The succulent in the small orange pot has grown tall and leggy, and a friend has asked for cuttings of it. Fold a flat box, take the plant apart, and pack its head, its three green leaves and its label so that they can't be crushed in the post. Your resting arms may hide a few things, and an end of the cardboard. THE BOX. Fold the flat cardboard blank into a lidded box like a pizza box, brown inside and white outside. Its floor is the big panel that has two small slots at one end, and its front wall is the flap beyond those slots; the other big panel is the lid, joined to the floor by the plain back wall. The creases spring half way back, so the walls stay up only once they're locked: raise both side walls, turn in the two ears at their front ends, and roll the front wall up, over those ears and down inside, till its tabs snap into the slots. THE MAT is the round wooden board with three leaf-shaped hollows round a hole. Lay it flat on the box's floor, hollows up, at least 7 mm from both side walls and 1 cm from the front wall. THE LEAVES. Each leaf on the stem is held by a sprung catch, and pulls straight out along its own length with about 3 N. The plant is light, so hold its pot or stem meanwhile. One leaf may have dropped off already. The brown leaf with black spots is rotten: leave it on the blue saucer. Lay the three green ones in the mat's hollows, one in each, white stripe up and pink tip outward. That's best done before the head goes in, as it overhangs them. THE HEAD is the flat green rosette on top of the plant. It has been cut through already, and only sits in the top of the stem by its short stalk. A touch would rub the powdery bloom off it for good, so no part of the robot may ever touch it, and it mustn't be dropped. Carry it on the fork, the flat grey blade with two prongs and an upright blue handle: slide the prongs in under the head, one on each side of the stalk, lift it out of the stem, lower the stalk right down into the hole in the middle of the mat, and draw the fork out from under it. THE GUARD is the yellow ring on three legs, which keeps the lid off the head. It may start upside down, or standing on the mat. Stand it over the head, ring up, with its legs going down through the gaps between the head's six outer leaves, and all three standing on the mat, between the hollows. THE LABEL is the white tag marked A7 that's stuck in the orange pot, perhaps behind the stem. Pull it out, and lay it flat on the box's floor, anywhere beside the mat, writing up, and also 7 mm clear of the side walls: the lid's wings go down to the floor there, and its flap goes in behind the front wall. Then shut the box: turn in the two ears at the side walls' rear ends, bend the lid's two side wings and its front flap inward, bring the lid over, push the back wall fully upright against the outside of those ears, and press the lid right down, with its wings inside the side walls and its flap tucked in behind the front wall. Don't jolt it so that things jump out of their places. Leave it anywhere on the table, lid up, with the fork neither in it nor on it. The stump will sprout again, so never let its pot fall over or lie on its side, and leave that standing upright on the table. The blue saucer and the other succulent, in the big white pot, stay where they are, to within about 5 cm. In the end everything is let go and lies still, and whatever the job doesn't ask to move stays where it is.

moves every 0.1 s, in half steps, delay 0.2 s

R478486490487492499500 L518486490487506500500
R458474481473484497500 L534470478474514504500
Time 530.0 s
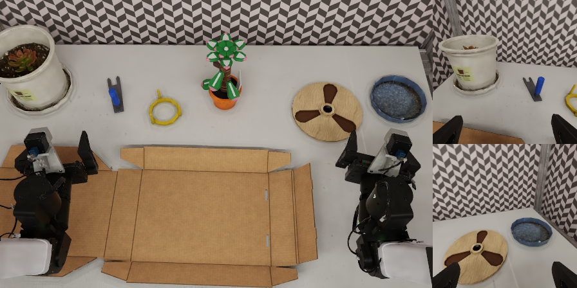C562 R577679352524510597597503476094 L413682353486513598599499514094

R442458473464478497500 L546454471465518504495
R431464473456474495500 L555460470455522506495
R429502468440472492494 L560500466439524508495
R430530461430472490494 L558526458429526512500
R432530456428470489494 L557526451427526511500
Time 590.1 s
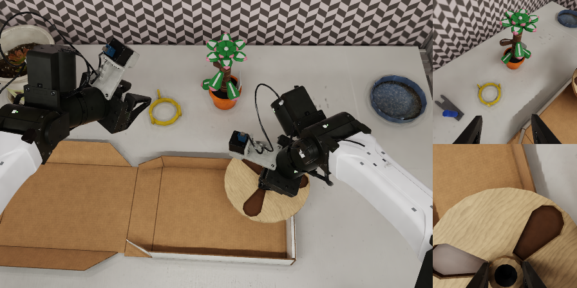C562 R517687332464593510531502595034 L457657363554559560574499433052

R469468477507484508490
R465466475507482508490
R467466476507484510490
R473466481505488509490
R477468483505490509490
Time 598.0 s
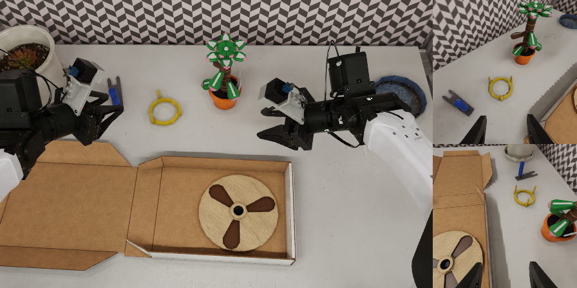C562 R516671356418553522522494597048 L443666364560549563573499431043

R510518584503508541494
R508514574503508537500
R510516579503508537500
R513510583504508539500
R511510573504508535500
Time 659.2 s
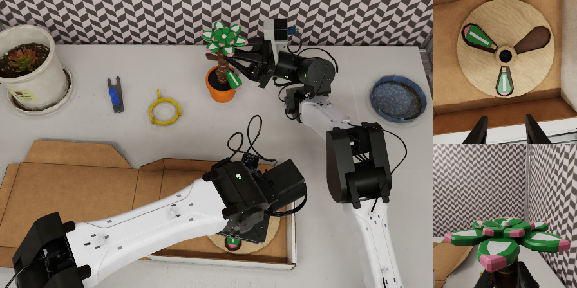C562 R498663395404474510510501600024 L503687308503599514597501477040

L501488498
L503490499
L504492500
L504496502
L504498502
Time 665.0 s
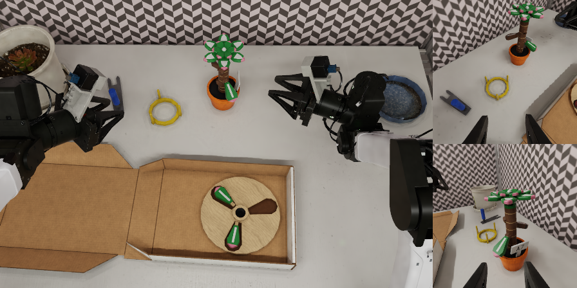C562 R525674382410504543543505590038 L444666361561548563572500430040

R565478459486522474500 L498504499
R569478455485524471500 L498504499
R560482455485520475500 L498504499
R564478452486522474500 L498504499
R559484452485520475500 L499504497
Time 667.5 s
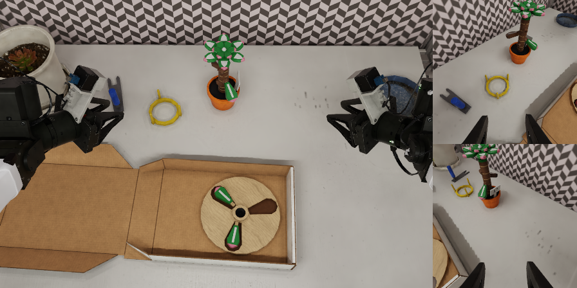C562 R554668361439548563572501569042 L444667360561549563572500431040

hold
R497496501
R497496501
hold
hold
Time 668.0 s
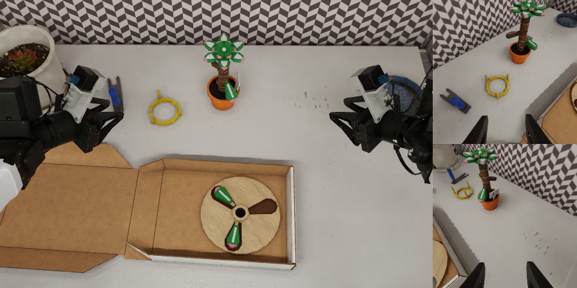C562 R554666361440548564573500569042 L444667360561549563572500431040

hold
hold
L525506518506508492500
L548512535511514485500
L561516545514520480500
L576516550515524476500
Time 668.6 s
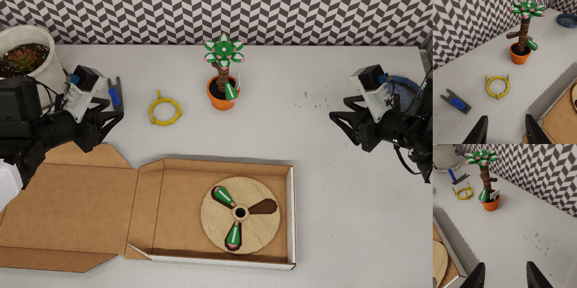C562 R554665361439547564572499569042 L444667362561548563572500431040

L584504552521526472500
L581492550525526474500
L582484553528526473500
L584476558531528470500
L580468556532526473500
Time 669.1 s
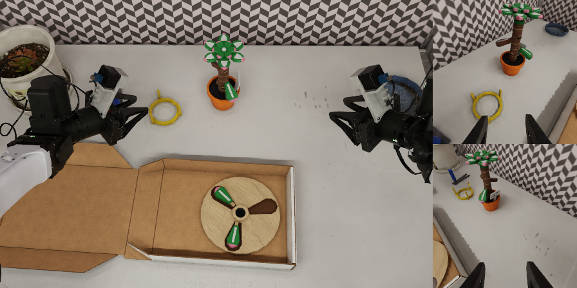C562 R554665361439547564572500569042 L455677370573538557564494423040

L583472555530528472500
L579472549530526472500
L576474546529524474500
L559476529523520479500
L553472520520516480500
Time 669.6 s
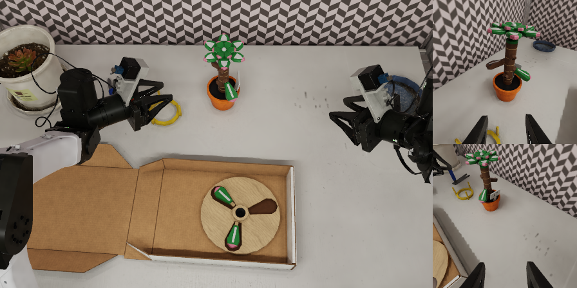C562 R554665361439547564572500569042 L468679381584520551553494415040

L547468517519512482500
L546474519519510482500
L544482514516510485500
L537486510513508486500
L533484509512508488500
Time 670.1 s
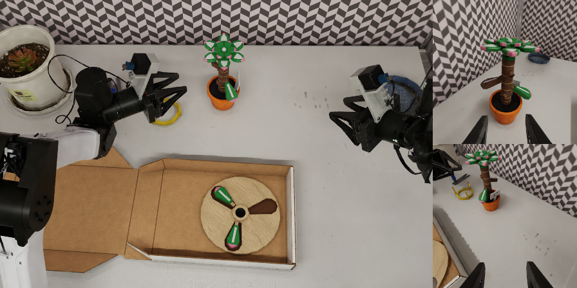C562 R554665361439547564572499569043 L475678386588507547547497412040

L531484510511506490500
L533486510511506490500
L533490509509506491500
L528494506508506493500
L521494503505504494500
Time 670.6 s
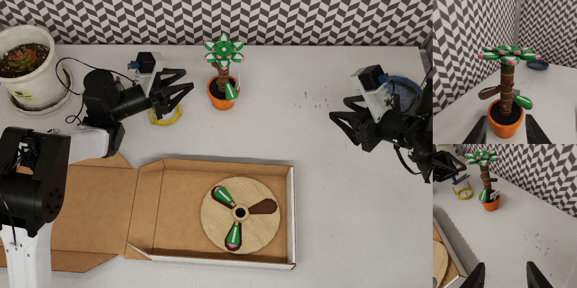C562 R554665361439547564572499569043 L479677388589500545545498411040

L516494503504504495500
L515494500506504496500
L514496502505504498500
L515498500
L513500500
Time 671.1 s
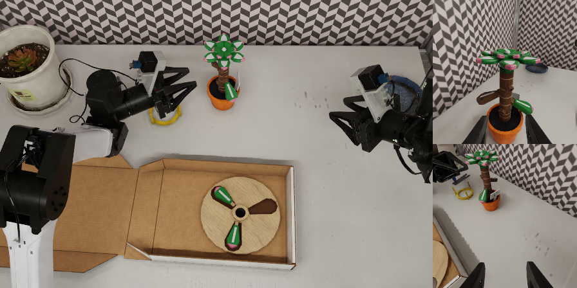C562 R554665361439547564572500569043 L480677389590498544544498410040

L510498498
L505500498
hold
hold
hold
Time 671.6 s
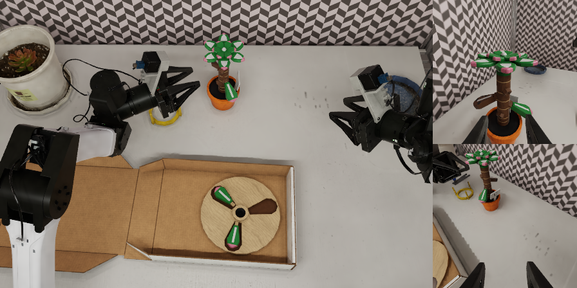C562 R554665361439547564572500569043 L482677388590496543543499410040

hold
L521502516501498494500
L542504528503498488500
L541504525503498488500
L539504520503498488500
L529494522504494486500
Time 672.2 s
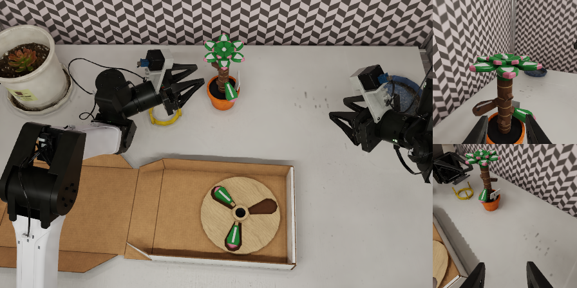C562 R554665361439547564572500569043 L486677391591493541541500409040

L526486529507492485500
L526490525506492487500
L524494520503494488500
L513494515501494492500
L509494515501492494500
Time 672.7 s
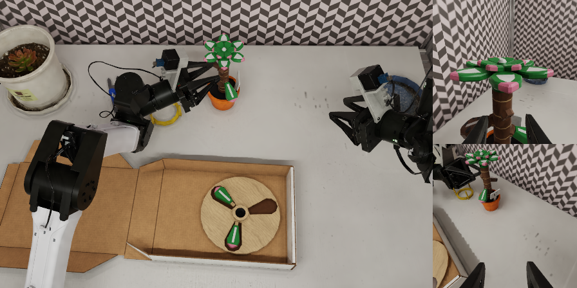C562 R554665361439547564572500569043 L494678394591486540540500408040

L506494516501492494500
L510494518501494494500
L512498517501494494500
L513502515501494494500
L509502513500494496500
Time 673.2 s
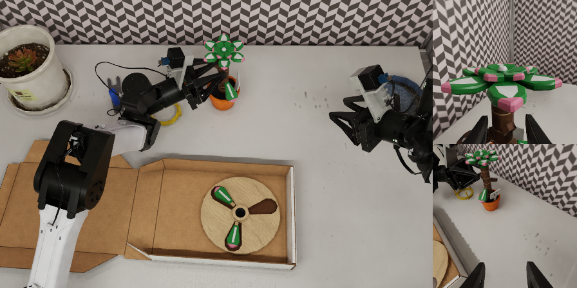C562 R554665361439547564572500569043 L497677396590482540541500409040

L504502511500494496500
L499500508499494497500
L496498509499494497500
L496500509499494497500
L496500509498494499472
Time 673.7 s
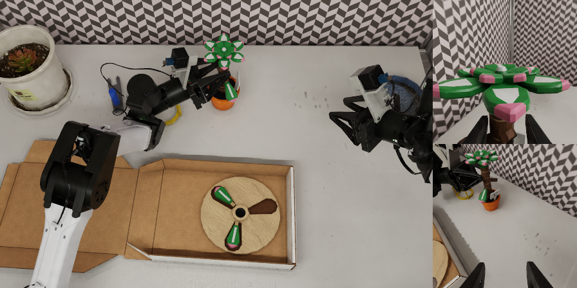C562 R554665361439547564572500569043 L499678396590480540541500409040

L497500507498494499472
L498502504498496499484
L498502504498498499486
L499502502500498500486
L500502500500498500486
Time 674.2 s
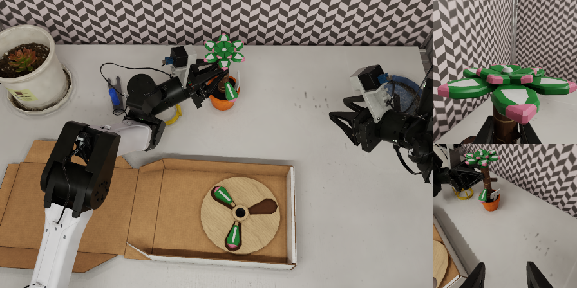C562 R554665361439547564572500569043 L498677397589479542542499409026

hold
hold
hold
hold
R472508505505506504500 L499496497
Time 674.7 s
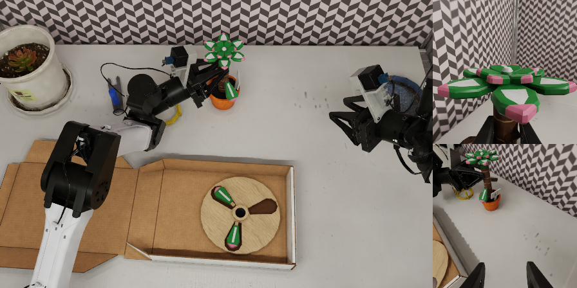C562 R554665361439547564572500569043 L498677397588479542543499410026

R443514509510512507500 L499490497
R430520510513516510500 L499486497
R424512514517520512500 L501480498
R431492526525528513500 L501474498
R440482530526528514500 L499470497
R438486529528530515500 L498462499
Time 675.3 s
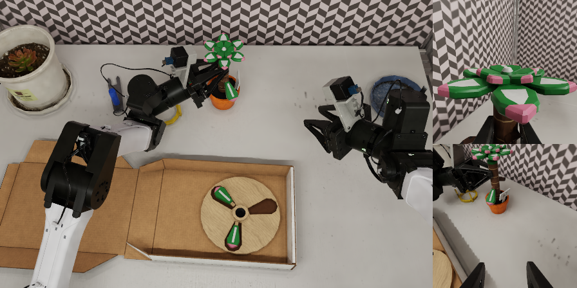C562 R542672361439544566574501567043 L498677397588479543543499410026

R439492532527532517500 L501456498
R443502529523530517500 L499452497
R441502528523530517500 L499446497
R448494527523532517500 L497440497
R453492525523530517500 L498438495
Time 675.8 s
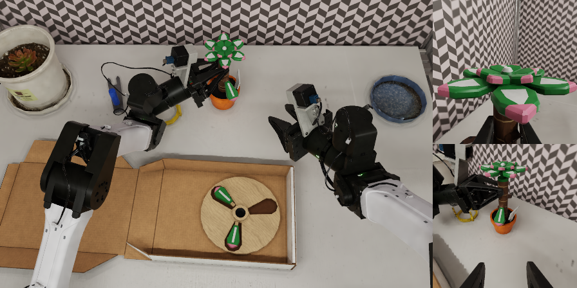C562 R525675364444532576580498560043 L498677398588480544544498410026

R469490519519526515500 L498436495
R487492525517522512500 L499432493505504498490
R497492527513518510500 L497430492507504499490
R496492529509514509500 L497428492508504497490
R492486527509510509500 L497426492510504498490
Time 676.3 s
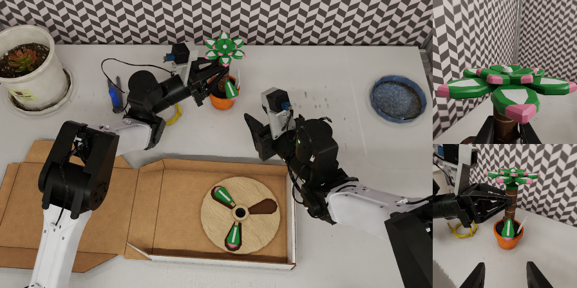C562 R515678367450523584586498552043 L498677398588482544544496411026

R490480522509508509500 L498426490511504496490
R490484517510508507500 L498424490511504496490
R488488517508506506500 L498422490512504497490
R488492517508506506500 L498422490512504497490
R491490516506506507500 L498420490512504497490
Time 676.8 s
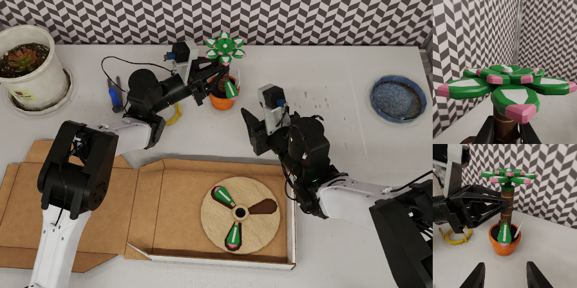C562 R513679371453521586587498549043 L499677398588483545544495411026

R495486511506506507500 L496420489512504497490
R498484505506506507500 L496420489513504495490
R498484504506506505500 L496420489515504496490
R498486504506504505500 L496420489515504496490
R499490502505504504500 L497422488515504496490
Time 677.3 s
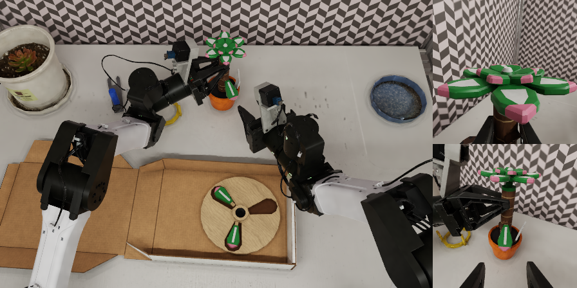C562 R512680373453519586588498548043 L499677399588484545544494411026

R501494503 L496432489515502496490
L497454492511502496490
L497486497
L500508500
L501516503
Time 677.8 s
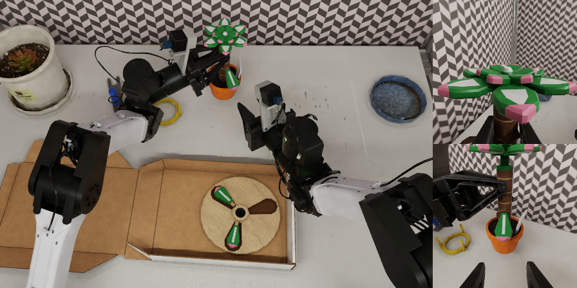C562 R511678373455516588589499546043 L499665397588480542543499410026

L501516503
L500516504
L500514504
L501516503
L501516503
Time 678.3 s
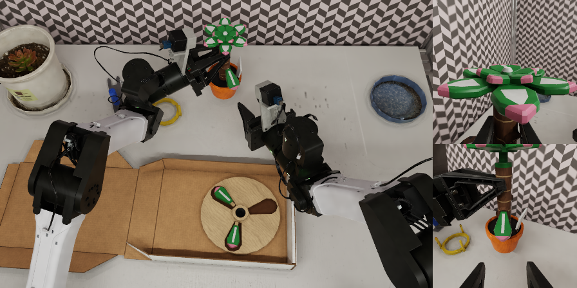C562 R512678374455516588589499546043 L499665397589479542542500409026

L501516503
L500516504
L500514504
L500508504
hold
L499496502
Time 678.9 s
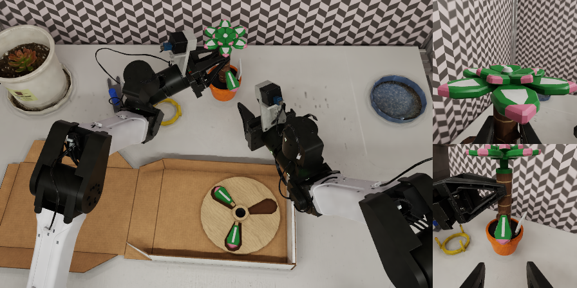C562 R512678374455516588589499546043 L499667397589480542542499409026

L499494502
L499494502
L500496500
L500496500
R486514522498504499500 L500496500
R469524543498508499500 L499496502
R463524558498510499500 L499496502
R467516558500510500500 L499496502
R481502551500510500500 L500496500
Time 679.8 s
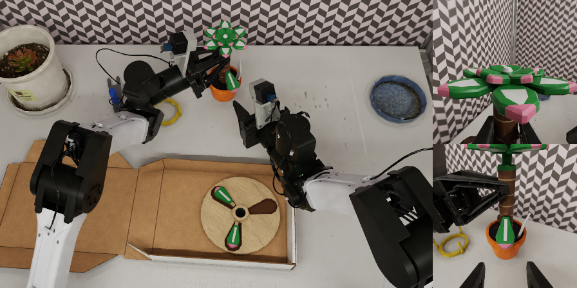C562 R508681377455517588589499546043 L499667397589480542542499409026

R488494550502508501500 L500496500
R495496531
R501500516
R506504507
R505502504
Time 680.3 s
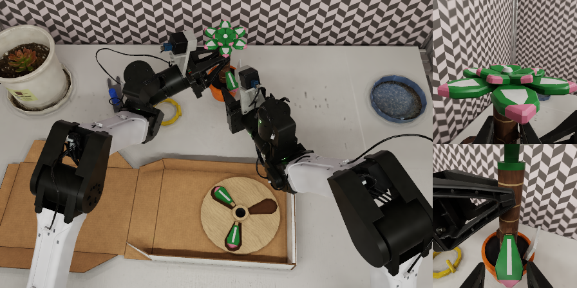C562 R503681386458516589590498543043 L499667397589480542542499409026

R505502504497502501476
R505500504497502501476
R505498504499502502487 L500496500
R505498504499502502492 L500496500
R505498504500502500492 L500496500
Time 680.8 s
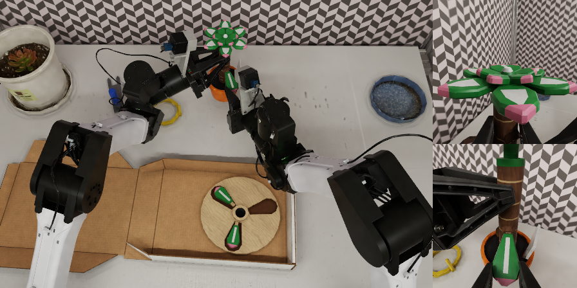C562 R503682386458517589590498543027 L499667397589480542543498410026

R505498504500502500492 L500496500
R509504491 L501496498
R514508480 L501496498
R518512471 L501496498
R519516467 L500496500
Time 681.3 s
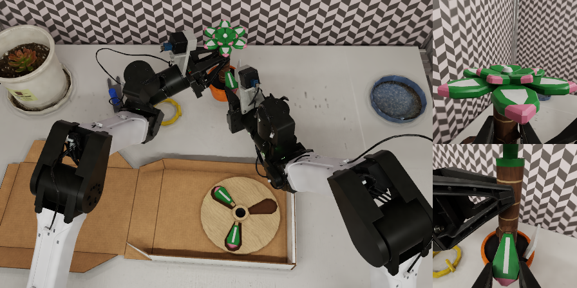C562 R503682386458517589590499543027 L499667397588480542543498410026

R519510469 L499494497
R513494477 L499492497
R508478482507500503490 L500494496
R508468482511500505490 L502496496
R510470478511500505490 L501496498
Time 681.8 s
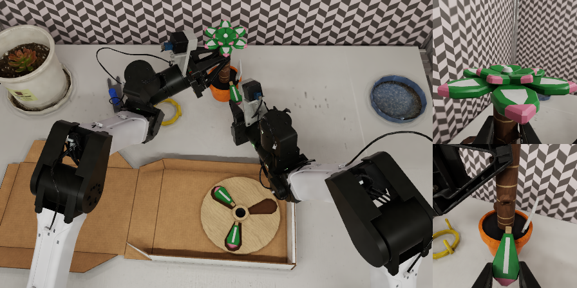C562 R506689382460522589591498542027 L499667397588480542543498410026

R509470476509498504490
R507468479509498504490
R505464485509498504490
R501460487511498505490
R501458489510498507490
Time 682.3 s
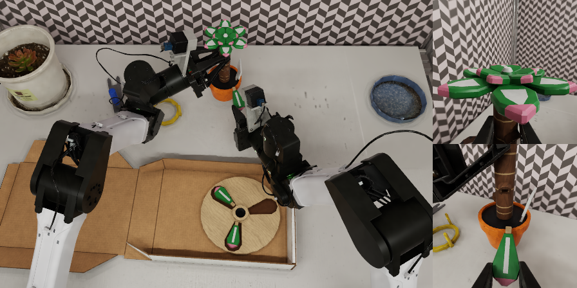C562 R507691379460522589591498541027 L499667397588480542543498410026

R501458489511498505490
R500458491511498505490
R500458491511498505490
R499462493509498504490
R497474497507498503490
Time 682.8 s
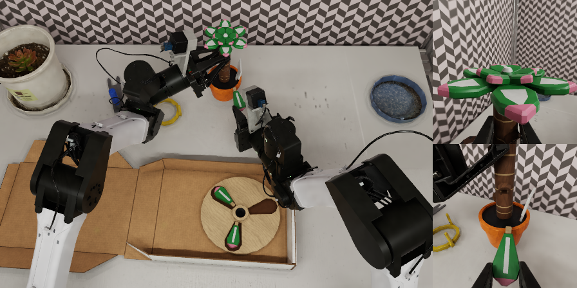C562 R508690379460521589591499541027 L499667397588480542543498410026

R497492497
R497506497
R499512497
R498508499
R498508499
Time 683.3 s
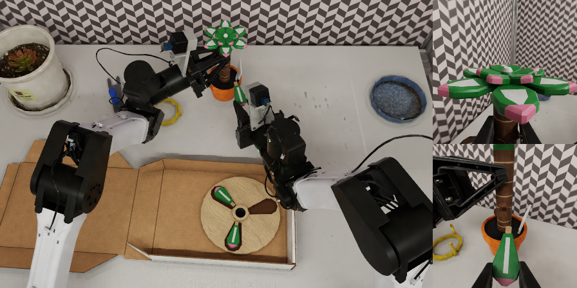C562 R508685378460515590591499541027 L499667397588480542543499410026

R498508499
R498506499
R498508499
R498506499
R498506499
R500508500
R500506500
R500506500
R500506500
R500506500
R500506500
R500506500
R500506500
R500504500
R506496487484500493490
R512488473469500486490
R517472462460500482490
R520450456460500482490
R522458453458494476490
R521478448455488473490
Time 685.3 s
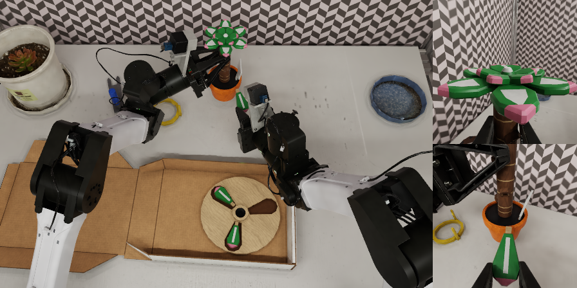C562 R510685374461531587591498542027 L499667397588480542543499410026

R521496439457480469490
R524502434459472468490
R522500433468464470490
R520490437475460473490
R517484439483454475490
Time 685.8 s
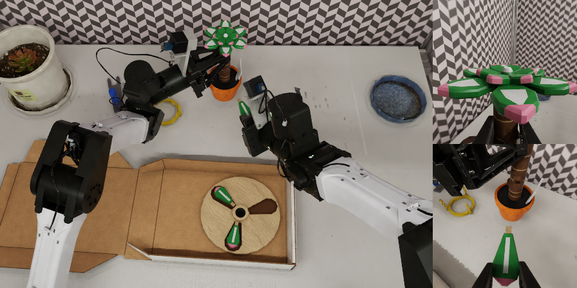C562 R511681365460557572586494552027 L499667397589480542543498410026

R511480441487452476490
R509478442489448480490
R510476443491448481490
R510474443493448481490
R509472441493448481490
